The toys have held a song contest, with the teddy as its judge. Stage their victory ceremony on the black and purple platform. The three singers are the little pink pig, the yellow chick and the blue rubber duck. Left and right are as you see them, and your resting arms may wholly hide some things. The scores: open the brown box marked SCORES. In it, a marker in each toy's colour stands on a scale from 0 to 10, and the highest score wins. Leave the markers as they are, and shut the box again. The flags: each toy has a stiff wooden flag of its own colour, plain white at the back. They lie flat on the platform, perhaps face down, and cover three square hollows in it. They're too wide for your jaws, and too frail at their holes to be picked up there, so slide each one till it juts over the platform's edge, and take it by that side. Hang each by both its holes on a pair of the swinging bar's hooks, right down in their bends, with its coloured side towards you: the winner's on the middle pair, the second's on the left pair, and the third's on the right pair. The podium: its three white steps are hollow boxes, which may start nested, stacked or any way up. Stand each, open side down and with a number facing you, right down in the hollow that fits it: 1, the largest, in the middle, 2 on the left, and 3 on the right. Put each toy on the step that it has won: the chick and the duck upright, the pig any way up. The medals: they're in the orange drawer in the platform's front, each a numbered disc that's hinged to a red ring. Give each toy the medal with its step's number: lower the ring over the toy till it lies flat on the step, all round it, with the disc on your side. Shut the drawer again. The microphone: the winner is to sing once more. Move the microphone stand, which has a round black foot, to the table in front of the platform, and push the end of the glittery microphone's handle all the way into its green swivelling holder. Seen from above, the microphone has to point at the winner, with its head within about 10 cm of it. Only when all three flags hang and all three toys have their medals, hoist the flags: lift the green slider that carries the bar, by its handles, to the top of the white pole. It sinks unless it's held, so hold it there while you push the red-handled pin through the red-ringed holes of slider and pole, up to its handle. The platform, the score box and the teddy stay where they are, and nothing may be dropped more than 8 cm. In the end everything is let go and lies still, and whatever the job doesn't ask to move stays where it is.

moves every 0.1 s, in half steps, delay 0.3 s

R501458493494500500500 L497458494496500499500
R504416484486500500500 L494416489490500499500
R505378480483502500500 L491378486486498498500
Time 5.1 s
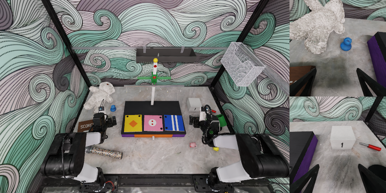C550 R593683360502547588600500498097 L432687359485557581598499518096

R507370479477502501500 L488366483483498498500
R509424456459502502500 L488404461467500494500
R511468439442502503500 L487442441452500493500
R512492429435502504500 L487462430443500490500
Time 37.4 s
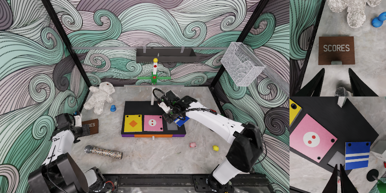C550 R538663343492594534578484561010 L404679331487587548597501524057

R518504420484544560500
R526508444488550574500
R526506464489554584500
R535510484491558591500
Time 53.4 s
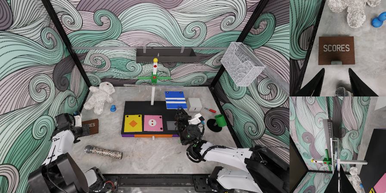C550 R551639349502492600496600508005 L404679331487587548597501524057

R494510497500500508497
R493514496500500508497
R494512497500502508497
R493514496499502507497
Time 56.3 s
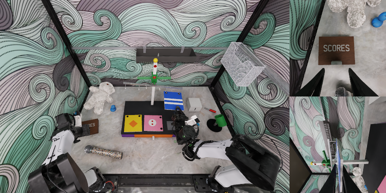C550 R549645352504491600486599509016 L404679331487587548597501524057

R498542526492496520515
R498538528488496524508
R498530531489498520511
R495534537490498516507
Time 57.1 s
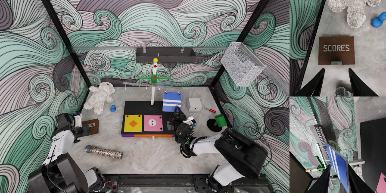C550 R549655357504499600475597502044 L404679331487587548597501524057

R496510551496498504508
R497506552490498504506
R497508544480492503509
R497526533469486498507
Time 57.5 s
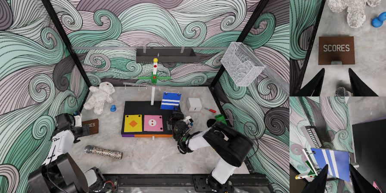C550 R548663362504503600475597498055 L404679331487587548597501524057

R496536518459478494510
R495532511456472494507
R493530490460466495508
R492532468462462494505
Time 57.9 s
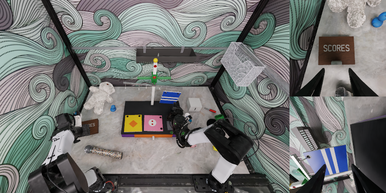C550 R548664368502509600473596492065 L404679331487587548597501524057

R490526452472464495500
R494522448480470495500
R497518453487476496500
R499512463493482496500
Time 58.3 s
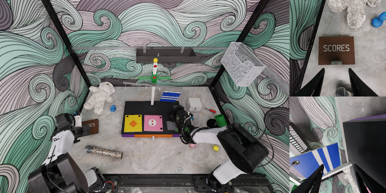C550 R547667367487528595478593470075 L404679331487587548597501524057

R502502472497486497500
R502496477500488497500
R504494482500490497500
R505492483501490496500
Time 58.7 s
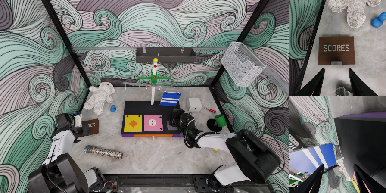C550 R546670361478534591482591462075 L404679331487587548597501524057

R505492483501490496500
R505494483501492496500
R507496490500494497500
R507496493
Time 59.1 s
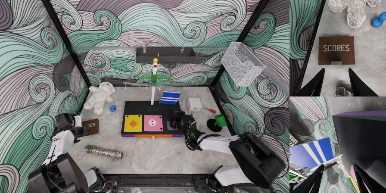C550 R546670357473534590484590460075 L404679331487587548597501524057

R507496496
R508496497
R510496498
R510496498
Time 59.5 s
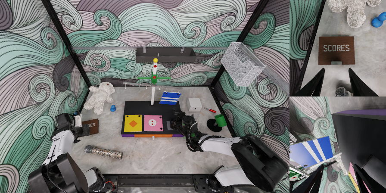C550 R546670356470535589485590460075 L404679331487587548597501524057

R510496498
R510496498
R510496498
R507496498
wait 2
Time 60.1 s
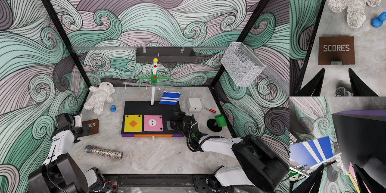C550 R546670355470535589485590460075 L404679331487587548597501524057

hold
hold
hold
hold
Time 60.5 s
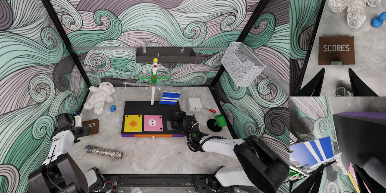C550 R547670355470535589486591460075 L404679331487587548597501524057

L543488519496524510493
L586474535492550520493
L619462549487570529487
L622452552487574534491
L614456548487574540487
L611470543483574541491
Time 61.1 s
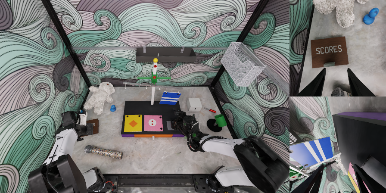C550 R547670355470535589487591460075 L413678334491587548599505509049

L610488538481574543487
L608492540483574544491
L609498543487576546487
L609500545488578547491
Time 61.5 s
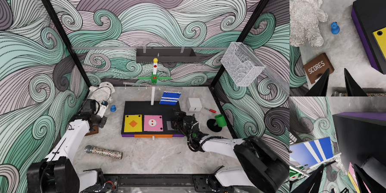C550 R547670355470535589487591460075 L433670344497587550594520471035

L609506548493580548487
L610512550493582548491
L610516550496582548491
L609518551496582548500
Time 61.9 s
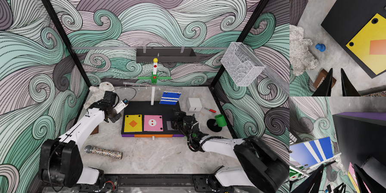C550 R547670355470535589487591460075 L457668353501589545564534431017

L573526534497560538494
L539534520498540528500
L503542503496520518500
L493546504499510513500
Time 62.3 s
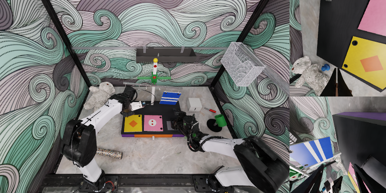C550 R547670355470535589487591460075 L478670362503590544522542412001

L494540503499504510500
L493532502497502509500
L494522503499500507500
L492516503
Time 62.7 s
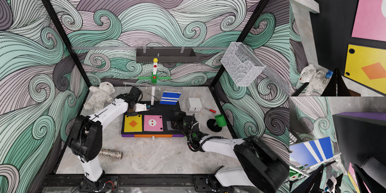C550 R547670355470535589487591460075 L481674363502590543507542410000

L493516502
L492518500497500506500
L493518499497500506500
L493518499497500506500
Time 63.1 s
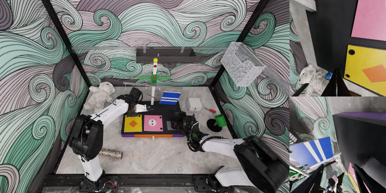C550 R547670355470535589487591460075 L481676363502590543506543410000

L494518500497500506500
L494518500497500506500
L493518499497500506500
L493518499497500506500
L493518499497500506500
L493518499497500506500
L494518497497498506500
L494516497
L496512499
L496508499
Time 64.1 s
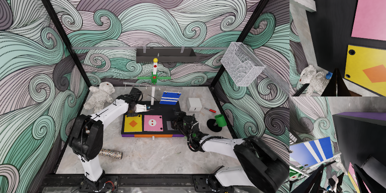C550 R547670355470535589487591460075 L481676364502590543505543410000

L497508500
L497506500
L497508500
L497506500
L497506500
L497506500
L499506499
L497506500
L497506500
L497504500
L499504499
hold
L499504499
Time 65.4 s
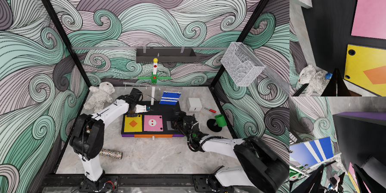C550 R547670355470535589486591460075 L481677364500591542505542410000

L499504499
L497504500
L497504500
L499504499
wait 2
L499512499
L499522499
L500530497
L500532500
L503524497
L504514496
L505506486
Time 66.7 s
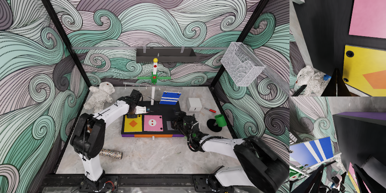C550 R547670355470535589486591460075 L480681363499591541505541409000

L504506473
L503504459
L504506446
L503506445492502500500
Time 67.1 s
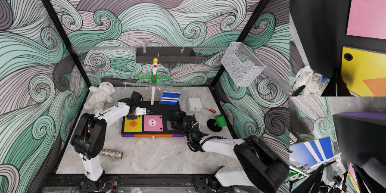C550 R547670355470535589486591460075 L480683363498590543505543410000

L501506443490502499500
L500506448489500500500
L499506446489500500500
L500506448489502500500
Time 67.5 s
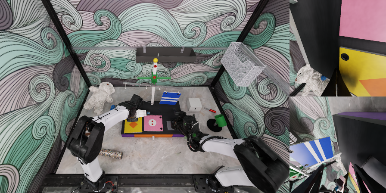C550 R547670355470535589486591460075 L480683360498588547506547412000

L499504449489502500500
L499506449487502499500
L499504449487502499500
L499504452487502499500
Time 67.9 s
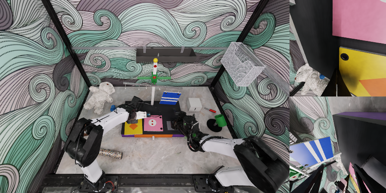C550 R547670355470535589486591460075 L481683356498588547506547412000

L499504458489502500500
L499504463489502500500
L499504466489502500500
L498504468489502500500
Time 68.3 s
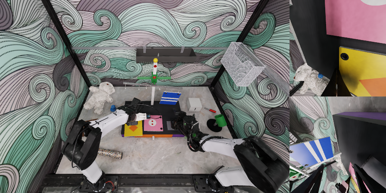C550 R547670355470535589486591460075 L481683354498588547506547412000

L499504469489502500500
L498504468489502500500
L499504469489502500500
L499504469489502500500
L498504468489502500500
L498504468489502500500
L499504469489502500500
L499504469489502500500
L499504469489502500500
L498502482489502500500
L497502497489502500500
L486500500489502500500
L478500506490502499500
L480500503493502499500
L483500495
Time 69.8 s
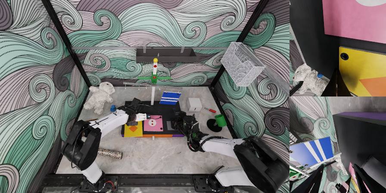C550 R547670355470535589486591460075 L481683353498589545506545411000

L486500486
L483500481
L482500478
L482500475
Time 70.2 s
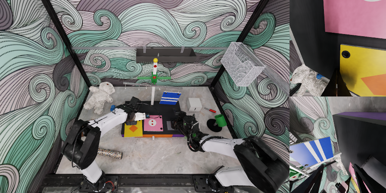C550 R547670355470535589486591460075 L480683353500590543506543410000

L485500475
L487500471
L488500475
L488498480
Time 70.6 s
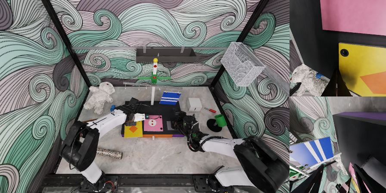C550 R547670355470535589486591460075 L479683352500590544506544410000

L491496489
L494494492
L496492493
L496492493
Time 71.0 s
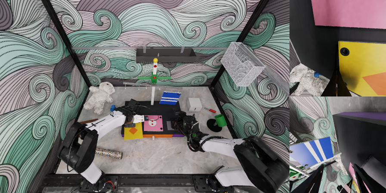C550 R547670355470535589486591460075 L477684349499591542505542410000

L496490493
L496490493
L496490493
L496490493
L496492493
L496492496
L499492499
L499494501
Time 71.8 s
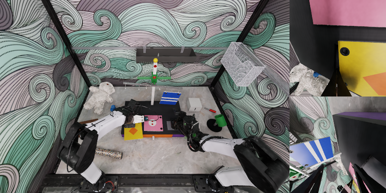C550 R547670355470535589486591460075 L477684349499591542505542409000

L499494501
L500494500
L500494500
L500494500
L499494501
L499494501
L500494503
L500494503
L500494503
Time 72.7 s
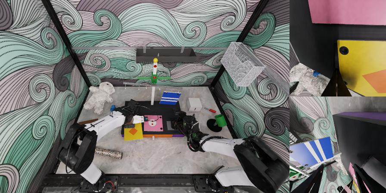C550 R547670355470535589486591460075 L477684348498591541505541409000

L500484508
L499472516
L499456518
L503444520
L503438520
L503438514
L502448510
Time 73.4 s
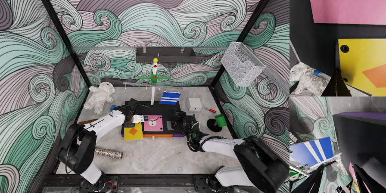C550 R547670355470535589486591460075 L476681348498592540505540409000

L502460510
L500472508
L503478511
L505478513506502497500
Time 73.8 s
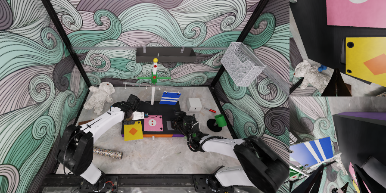C550 R547670355470535589486591460075 L477675349498591541506541409000

L506478517507502496500
L506478517507502496500
L506478517507502496500
L506478517508502497500
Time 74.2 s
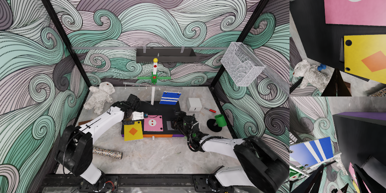C550 R547670355470535589486591460075 L476674348497592539505539408000

L506478517508502497500
L506478517507502496500
L506478517507502496500
L506478517507502496500
L506478517508502497500
L506478517508502497500
L507480515507502496500
L507482515507502496500
L506482514506502497500
L506482514506502497500
L506482514506502497500
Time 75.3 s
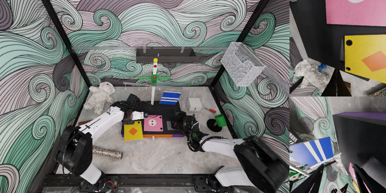C550 R547670355470535589486591460075 L476674348497592540505540408000

L505484513506502497500
L505486513506502497500
L504488510
L504490510
L504490510
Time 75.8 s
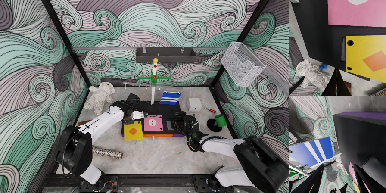C550 R547670355470535589486591460075 L476673349497591540505540409000

L504490510
L504490510
L504490510
L504490510
L506490508
L504494507
L504498504
L503500503
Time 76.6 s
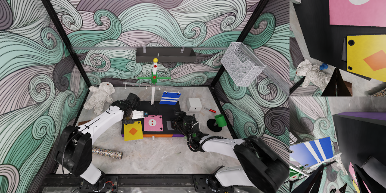C550 R547670355470535589486591460075 L476672350498591541505541409000

hold
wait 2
R485492475504498498494 L484486493500492497524
R470484450508498497494 L467472482497484494524
R460478429510496496500 L451462473494476492517
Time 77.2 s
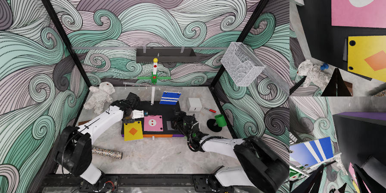C550 R547670355470535589486591460075 L477672350499591542505542409000

R467482439508498497500 L457470470491478495500
R476488441507502496494 L457474464489476495525
R477496437504504493494 L454478462486474495525
R468498426503502491500 L445474456486470492514
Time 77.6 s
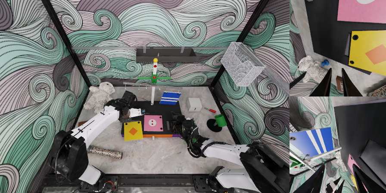C550 R542666348467530589488593464070 L472666350499590544512544411023

R480500442501504493500 L455478463487476493500
R482508447503508491493 L455476460487476493525
R477516443503508489493 L454474459484474493525
R464516430504504487500 L444470455483470492514
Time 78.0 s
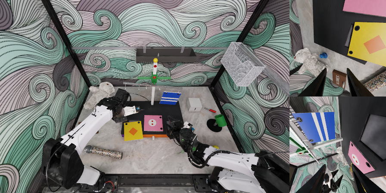C550 R534661337464525590489595470065 L465661346497591542525541412048

R480518454503506489500 L459478461487476493500
R478524462503508489494 L464482460486478492525
R467528463504508487494 L464486457484478493525
R445522450507504490500 L459480459483476492513
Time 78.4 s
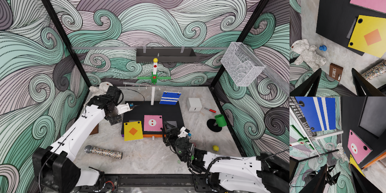C550 R528659328463521590490596473058 L458655343496592540536538415072

R434514456510504496494 L465484464486480495500
R431510465514504500494 L479492469487486496500
R430518469514504500500 L488502472487490496500
R453512480511504500500 L494508478487492496500
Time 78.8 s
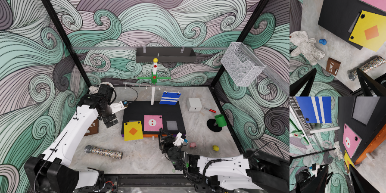C550 R521664320463522590498597476052 L451649340495593537548535419096

R449510481511504500493 L495506482490494499500
R442514480511504500493 L500506486493496499500
R423530474511500494500 L500506489493498499500
R439530477510500493500 L500508489493498499500
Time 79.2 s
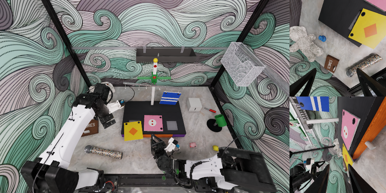C550 R510667315463517591499598481046 L449648337495594535552532421096

R443530479510500493494 L500508489492498500500
R444528480510500493494 L500508489492498500500
R440534479511498491500 L500508489492498500500
R449534479510498490500 L498510490492498500500
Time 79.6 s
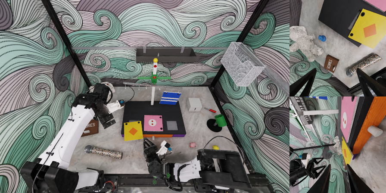C550 R500671312462513592498599485040 L449647337496594535552532421096

R466526484507500490500 L498510490492498500500
R474524492505500491500 L500510492492498500500
R480528500504500490500 L500510492492498500500
R483536503504500490500 L500510492492498500500
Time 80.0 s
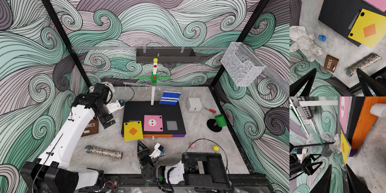C550 R491674310462509592499599490036 L449647337496594535552532421096

R487534502503500489500 L498510490492498500500
R489530503501498490500 L498510490492498500500
R490528507501498490500 L500510492493498499500
R490532510501498490500 L500510494494498500500
